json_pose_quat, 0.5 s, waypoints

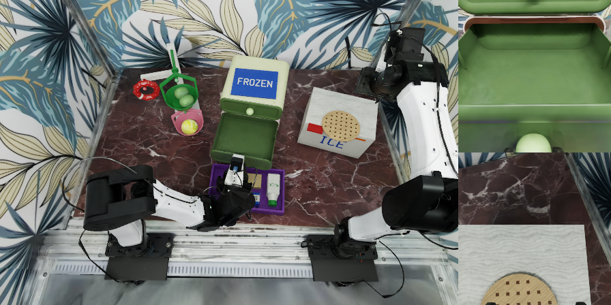R 388 -369 287, 60 -19 -77, -30 -95 -1, 50. L 221 1 115, 95 -20 -26, -21 -98 -1, 23. Camera -127 11 844, 48 3 -88, 1 -100 -2
{"right": {"position": [0.388, -0.369, 0.287], "rotation": [0.048, 0.931, -0.146, 0.333], "gripper": 0.050}, "left": {"position": [0.221, 0.001, 0.115], "rotation": [0.060, 0.788, -0.086, 0.607], "gripper": 0.023}}

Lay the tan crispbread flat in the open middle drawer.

{"left": {"position": [0.210, 0.006, 0.118], "rotation": [0.041, 0.786, -0.098, 0.609], "gripper": 0.045}}
